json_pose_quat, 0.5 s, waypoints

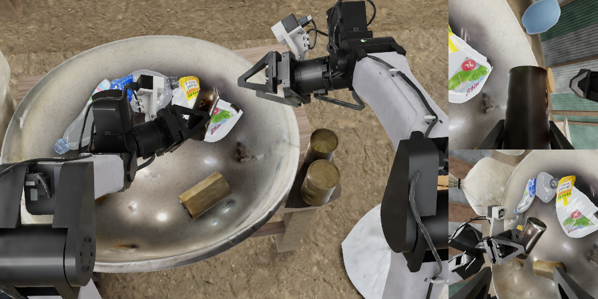R 447 -14 242, 14 88 -46, 27 -48 -83, 69. L 421 91 165, 52 -79 -33, -13 -46 88, 44. Camera -2 20 863, 46 3 -89, 2 -100 -2
{"right": {"position": [0.447, -0.014, 0.242], "rotation": [0.503, -0.850, -0.082, -0.133], "gripper": 0.069}, "left": {"position": [0.421, 0.091, 0.165], "rotation": [0.514, 0.811, 0.086, 0.267], "gripper": 0.044}}

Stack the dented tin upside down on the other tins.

{"right": {"position": [0.448, -0.014, 0.241], "rotation": [0.503, -0.850, -0.081, -0.132], "gripper": 0.068}, "left": {"position": [0.425, 0.071, 0.196], "rotation": [0.509, 0.737, -0.108, 0.430], "gripper": 0.000}}
